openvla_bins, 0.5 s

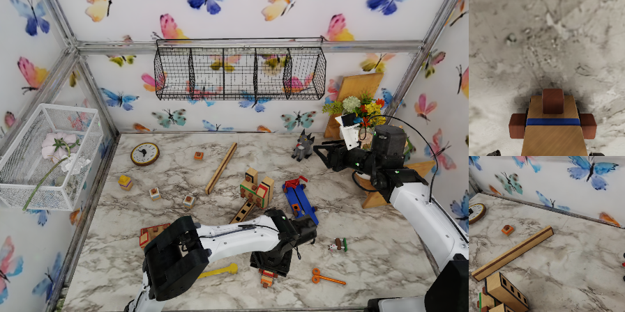R 249 -25 793, -60 -31 74, 80 -25 55, 40. L 97 318 794, -1 65 76, 95 23 -19, 49. Camera 867, 0 -65 -76

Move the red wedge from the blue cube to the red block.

128 128 128 128 128 128 108 128 128 127 128 128 128 134
